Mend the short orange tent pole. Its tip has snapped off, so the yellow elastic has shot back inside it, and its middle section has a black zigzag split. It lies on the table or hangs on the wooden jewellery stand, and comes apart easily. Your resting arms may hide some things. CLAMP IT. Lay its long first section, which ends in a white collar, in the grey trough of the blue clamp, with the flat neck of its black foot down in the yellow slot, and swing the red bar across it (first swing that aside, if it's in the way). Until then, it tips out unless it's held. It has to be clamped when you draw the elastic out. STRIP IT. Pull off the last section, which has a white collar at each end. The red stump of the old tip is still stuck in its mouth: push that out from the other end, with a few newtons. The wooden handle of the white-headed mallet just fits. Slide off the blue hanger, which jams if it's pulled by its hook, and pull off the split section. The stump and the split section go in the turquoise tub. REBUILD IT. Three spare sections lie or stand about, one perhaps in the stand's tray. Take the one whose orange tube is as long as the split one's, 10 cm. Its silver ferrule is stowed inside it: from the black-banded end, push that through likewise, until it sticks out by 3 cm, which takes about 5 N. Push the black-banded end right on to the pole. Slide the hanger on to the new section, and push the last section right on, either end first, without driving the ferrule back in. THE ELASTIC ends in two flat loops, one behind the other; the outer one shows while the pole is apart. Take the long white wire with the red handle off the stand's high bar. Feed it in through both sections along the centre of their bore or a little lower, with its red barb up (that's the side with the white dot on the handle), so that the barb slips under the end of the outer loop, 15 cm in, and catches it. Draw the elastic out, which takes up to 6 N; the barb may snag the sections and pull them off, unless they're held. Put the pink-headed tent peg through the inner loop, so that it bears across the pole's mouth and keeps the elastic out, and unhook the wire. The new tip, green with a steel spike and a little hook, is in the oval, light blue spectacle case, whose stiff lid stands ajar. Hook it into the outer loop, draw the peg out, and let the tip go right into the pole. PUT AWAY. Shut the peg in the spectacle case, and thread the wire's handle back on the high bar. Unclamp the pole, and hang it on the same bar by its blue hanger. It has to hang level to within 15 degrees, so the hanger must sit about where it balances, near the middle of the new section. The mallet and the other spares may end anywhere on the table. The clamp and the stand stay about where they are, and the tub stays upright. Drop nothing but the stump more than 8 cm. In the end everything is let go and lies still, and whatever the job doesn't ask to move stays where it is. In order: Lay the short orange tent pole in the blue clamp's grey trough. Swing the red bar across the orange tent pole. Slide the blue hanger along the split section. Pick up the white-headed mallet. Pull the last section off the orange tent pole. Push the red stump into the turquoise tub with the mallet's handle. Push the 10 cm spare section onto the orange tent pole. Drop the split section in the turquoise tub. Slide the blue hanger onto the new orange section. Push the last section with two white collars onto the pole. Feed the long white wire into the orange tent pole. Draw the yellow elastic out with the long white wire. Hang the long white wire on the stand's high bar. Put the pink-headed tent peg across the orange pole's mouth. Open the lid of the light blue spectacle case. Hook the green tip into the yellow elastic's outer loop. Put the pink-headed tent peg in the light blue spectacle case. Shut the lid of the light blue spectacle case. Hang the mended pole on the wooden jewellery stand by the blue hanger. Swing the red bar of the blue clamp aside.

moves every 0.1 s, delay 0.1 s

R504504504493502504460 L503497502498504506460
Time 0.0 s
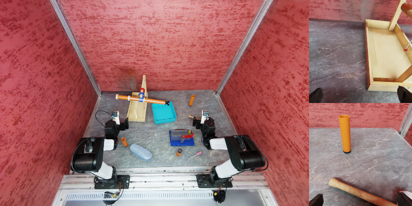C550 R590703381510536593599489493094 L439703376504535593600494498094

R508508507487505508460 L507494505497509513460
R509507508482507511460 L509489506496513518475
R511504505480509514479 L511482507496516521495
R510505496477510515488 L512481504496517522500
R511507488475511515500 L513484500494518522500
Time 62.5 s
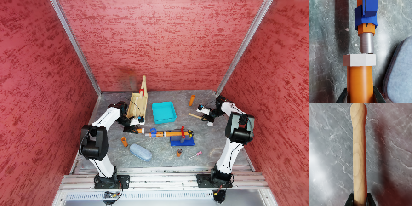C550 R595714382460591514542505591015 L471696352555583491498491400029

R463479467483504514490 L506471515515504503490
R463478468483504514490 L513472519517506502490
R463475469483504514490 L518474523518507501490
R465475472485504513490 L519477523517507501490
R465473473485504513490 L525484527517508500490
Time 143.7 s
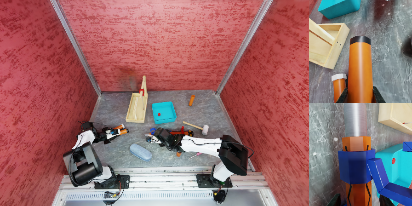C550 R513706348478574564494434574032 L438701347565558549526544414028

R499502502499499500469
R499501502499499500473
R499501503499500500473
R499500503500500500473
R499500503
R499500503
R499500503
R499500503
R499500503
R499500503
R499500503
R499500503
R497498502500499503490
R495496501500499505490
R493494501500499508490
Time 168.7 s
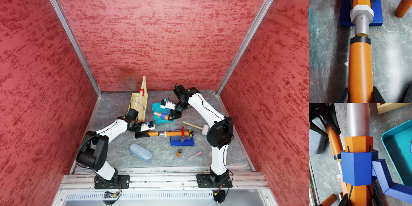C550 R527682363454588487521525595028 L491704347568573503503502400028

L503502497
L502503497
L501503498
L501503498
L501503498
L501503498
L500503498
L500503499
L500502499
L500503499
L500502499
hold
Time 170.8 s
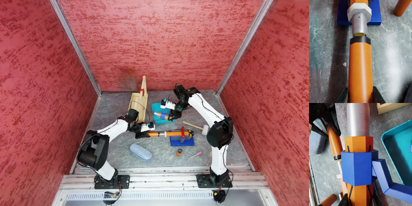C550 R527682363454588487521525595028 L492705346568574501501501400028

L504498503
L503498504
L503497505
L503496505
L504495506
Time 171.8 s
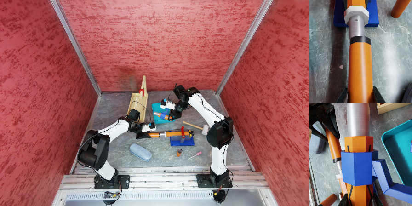C550 R527682363454588487521525595028 L493705345567574500501499400028

L509493508503499499490
L510494507503499499490
L512495506504500498490
L500500500500500500490
hold
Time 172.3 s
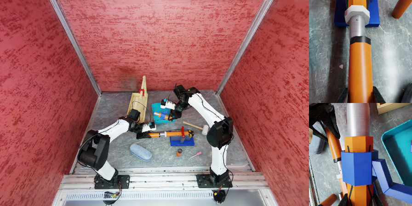C550 R527682363454588487521525595028 L493705345567574500503497400028

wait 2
L497500502
L494499503502500499490
L494499503
L493499504502500499490
L490498505503499499490
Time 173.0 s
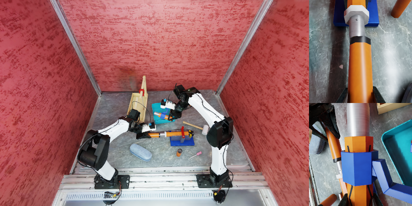C550 R527682363454588487521525595028 L493705345567574500501499400028

L489498505503498499490
L494498503
L500497501502499499490
L502495503
L501495504
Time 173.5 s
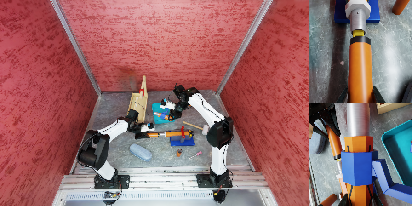C550 R527682363454588487521525595028 L491706345567574500501499400028

L500495503
L500495503
L500495503
L500495503
L500495502
L499496502
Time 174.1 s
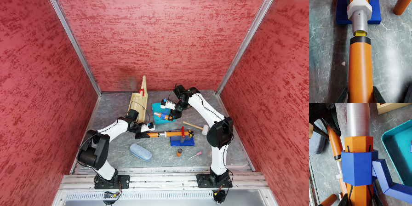C550 R527682363454588487521525595028 L491706346568574501502500400028

L499496501
L499497501
hold
hold
hold
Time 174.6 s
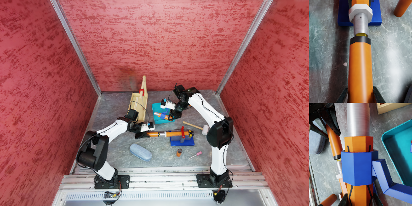C550 R527682363454588487521525595028 L491705346568573503502501400028

hold
L500500500
L501499500
L502499500
L503500500
L504499501
L505499501
L505499501
L505498502
L504498503
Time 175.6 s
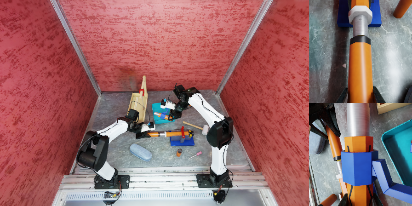C550 R527682363454588487521525595028 L492705346568573502503501400028

L505497503
L505496504
L505496504
L505495505
L505495506
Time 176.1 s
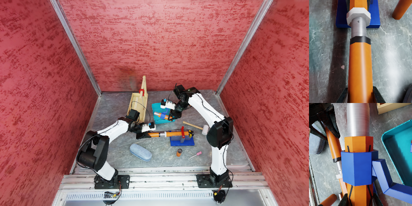C550 R527682363454588487521525595028 L493705345568573501503500400028

L506494506
L507494506
L508495506
L508496506503501500490
L511497505503502499490
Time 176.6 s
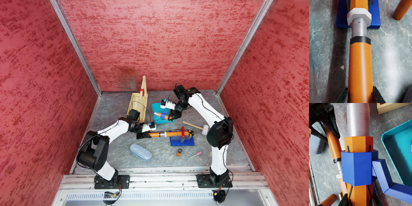C550 R527682363454588487521525595028 L493705345568573502504499400028

L512499504503502498490
L513500503503503498490
L514500502502502498490
L514500501501501497490
L513500501
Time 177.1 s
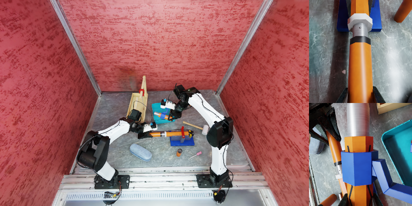C550 R527682363454588487521525595028 L496704346568573503503501400028

L513499501500501499490
L514498501500501501490
L515498502501502501490
L515498503501503500490
L515499503501503499490
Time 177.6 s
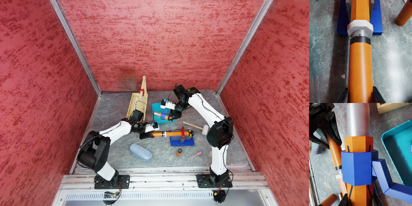C550 R527682363454588487521525595028 L499704346567574504504502400028

L516499503500503498490
L515499502500503498490
L514499503501503498490
L512498503501503498490
L511498502501503498490
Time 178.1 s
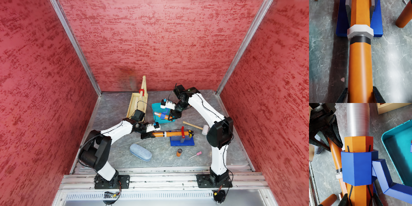C550 R527682363454588487521525595028 L500705346567574503504501400028

L508499503501503499490
L505501504501502499490
L504501503
L503501503
L503501503
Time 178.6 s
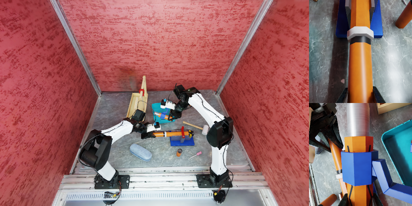C550 R527682363454588487521525595028 L501705346568574503504501400028

L503501503
L503501503
L503501503
L502501503
L501500503
L501500502
L501500502
L501500502
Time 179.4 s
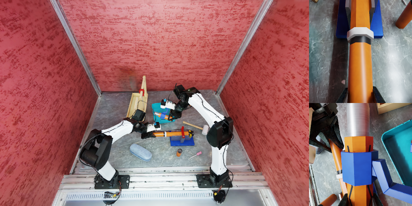C550 R527682363454588487521525595028 L501705346568573503503501400028

L501500502
L500500500500500500490
L498501497499500501490
L499501497499500501522
L499501497499500501522
L498501497499500501520
L497501499
L496502500
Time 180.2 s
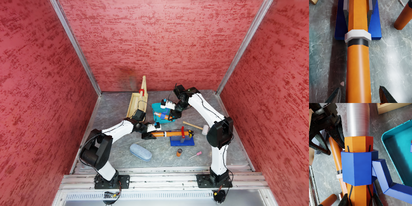C550 R527682363454588487521525595028 L502705346569573502502501400049

L496502500
R492503490493501501490 L490489500
R485506480487502501490 L484476500
R481509474482503501490 L477466495503501501511
R477511469478503502490 L471459490506501501511
R482508474482503502490 L476467486506502501506
